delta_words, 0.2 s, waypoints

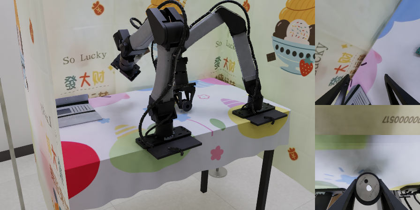R 117 495 1240, 16 95 -26, 88 -2 47, 46. L -142 386 1340, -16 63 76, 77 56 -30, 75. Camera 523, 0 37 93, 100 0 0

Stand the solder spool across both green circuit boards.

R left 3 up 30 away 3 tipaway 7 cw 1 tipleft 4 close 13 L right 0 open 1
